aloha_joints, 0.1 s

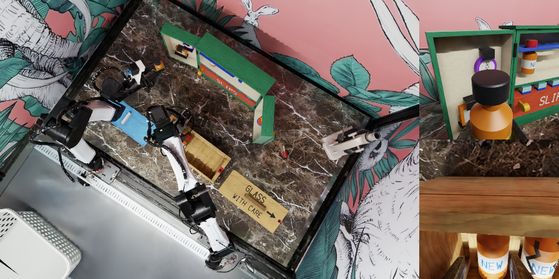R joints 58 132 113 -64 -2 62, 254 96 50, 4 10 -99, -9 -99 -10, 40. L joints 5 103 31 77 28 -1, 439 257 172, 91 -41 5, -41 -91 1, 31. Camera 203 -116 1229, 10 7 -99, 53 -85 0
[0.083, 1.806, 0.537, 1.335, 0.491, -0.019, 0.34, 1.007, 2.303, 1.967, -1.124, -0.029, 1.086, 0.43]

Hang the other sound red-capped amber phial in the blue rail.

[0.083, 1.806, 0.537, 1.335, 0.491, -0.019, 0.23, 1.008, 2.343, 1.951, -1.103, -0.026, 1.087, 0.43]
